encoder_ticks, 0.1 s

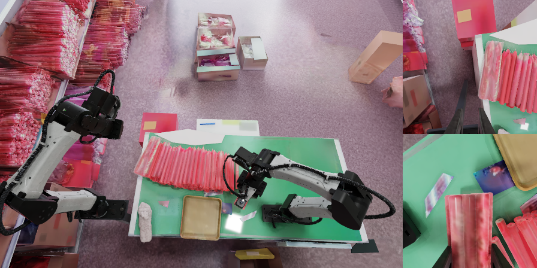R joints 53 76 45 -63 -19 -96, 67 -208 76, -29 14 -95, 53 85 -3, 38. L joints -26 75 86 -82 -6 -17, 242 289 255, 33 -4 -94, -13 -99 -1, 16. Camera -126 -25 967, 46 0 -89, 2 -100 1
2648,2909,2560,1331,1836,958,38,1757,2907,3022,1115,1979,1852,16

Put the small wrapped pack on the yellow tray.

2858,3044,2657,1411,1827,1025,31,1598,2998,3012,1152,1941,1637,15
